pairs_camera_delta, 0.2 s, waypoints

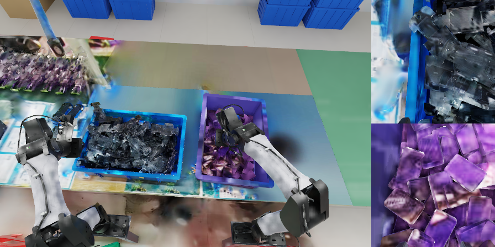R 165 63 878, 0 8 100, 100 6 -1, 44. L -415 84 804, 1 0 100, 100 4 -1, 37. Camera 934, 2 -54 -84

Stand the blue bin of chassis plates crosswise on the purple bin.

R: position x=-37 y=-14 z=-9 rotation rx=+6.0 ry=+0.8 rz=+2.1 grip=-1 | L: position x=-8 y=+2 z=+7 rotation rx=+4.5 ry=+1.0 rz=+1.8 grip=-1
